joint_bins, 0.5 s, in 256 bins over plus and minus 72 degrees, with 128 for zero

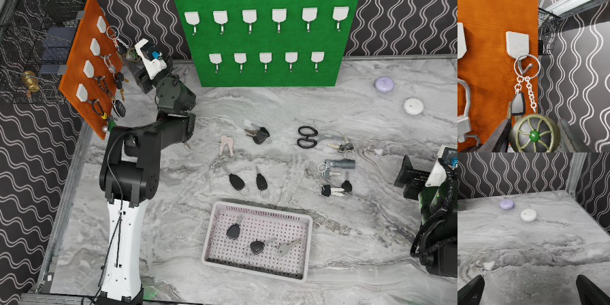R joints -2 90 14 57 6 5, 364 -343 88, 93 -16 -33, -18 -98 -4, 90. L joints -9 146 96 76 -56 22, 606 359 203, 61 75 25, 78 -63 -1, 47. Camera -3 -1 868, 44 13 -89, 7 -99 -11

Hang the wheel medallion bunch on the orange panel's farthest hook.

128 128 128 128 128 128 255 128 128 128 129 128 128 121
